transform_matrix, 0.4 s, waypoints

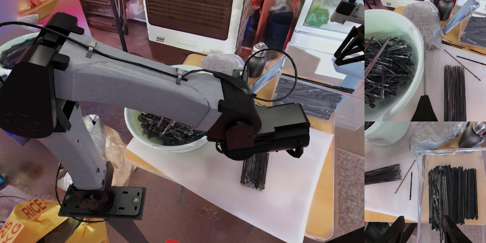R 333 -214 221, 8 54 -84, 90 -40 -18, 50. L 149 84 171, 76 -10 -64, -11 -99 2, 2. Camera -185 172 574, 63 5 -78, 5 -100 -3
right matrix: 0.432 0.899 0.077 0.333 0.740 -0.401 0.540 -0.214 0.516 -0.176 -0.838 0.221; gripper: 0.050
left matrix: 0.635 -0.110 0.765 0.149 -0.058 -0.994 -0.095 0.084 0.770 0.016 -0.637 0.171; gripper: 0.002

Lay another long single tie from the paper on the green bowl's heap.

right matrix: 0.431 0.899 0.077 0.333 0.740 -0.401 0.540 -0.214 0.516 -0.176 -0.838 0.221
left matrix: 0.637 -0.135 0.759 0.200 -0.087 -0.991 -0.104 0.155 0.766 0.000 -0.643 0.154; gripper: 0.000
